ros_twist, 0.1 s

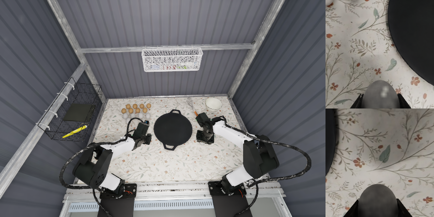R 261 -210 73, 10 -1 -100, -24 -97 -2, 41. L 317 163 55, 56 -15 -82, -26 -96 -1, 41. Camera -132 45 890, 64 0 -77, -2 -100 -2

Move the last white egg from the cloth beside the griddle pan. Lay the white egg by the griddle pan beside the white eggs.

right_twist: {linear: {x: -0.042, y: 0.132, z: -0.002}, angular: {x: 0.01, y: -0.02, z: -0.11}}
right_gripper: {position: 0.038}
left_twist: {linear: {x: 0.071, y: 0.055, z: -0.001}, angular: {x: -0.02, y: -0.03, z: 0.13}}
left_gripper: {position: 0.037}
